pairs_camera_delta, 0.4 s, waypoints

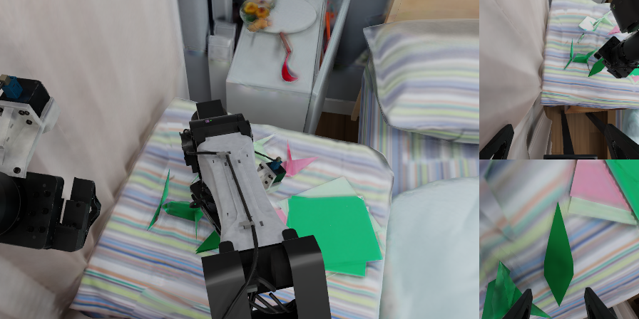R -25 112 712, 0 56 83, 57 69 -46, 55. L -206 48 450, 8 10 99, 98 15 -10, 95. Camera 701, 0 -55 -83

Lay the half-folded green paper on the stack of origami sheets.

R: position x=-2 y=+23 z=+31 rotation rx=-0.1 ry=-0.1 rz=-0.2 grip=-1
